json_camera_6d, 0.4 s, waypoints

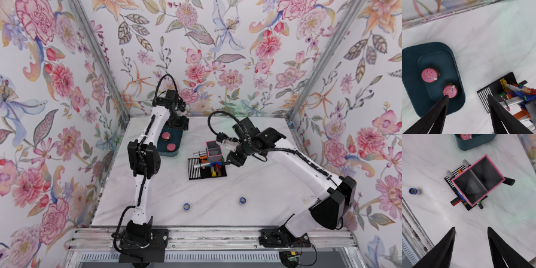R 136 99 771, -32 35 88, 51 -72 47, 55. L -108 -36 938, 24 36 90, 93 18 -32, 69. Camera 882, 1 -63 -77
{"right": {"position": [0.136, 0.099, 0.771], "rotation": [-0.797, -0.602, -0.057, 0.509, -0.719, 0.472], "gripper": 0.055}, "left": {"position": [-0.108, -0.036, 0.938], "rotation": [0.281, -0.913, 0.296, 0.929, 0.181, -0.322], "gripper": 0.069}}

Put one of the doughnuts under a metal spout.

{"right": {"position": [0.136, 0.100, 0.771], "rotation": [-0.797, -0.601, -0.056, 0.510, -0.720, 0.471], "gripper": 0.055}, "left": {"position": [-0.196, -0.019, 1.015], "rotation": [-0.226, -0.894, 0.387, 0.974, -0.195, 0.118], "gripper": 0.069}}
